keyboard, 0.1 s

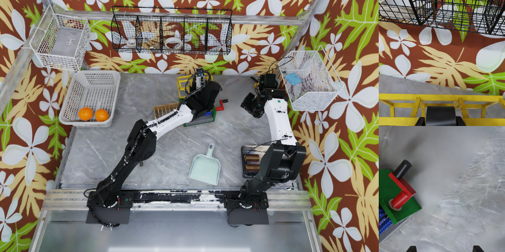R 285 790 543, -14 90 42, 82 34 -46, 45. L 52 743 672, -20 19 96, 98 0 20, 23. Camera 981, 2 87 49, 100 -2 0

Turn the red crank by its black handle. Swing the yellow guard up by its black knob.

L> a2 f1 w7 x2
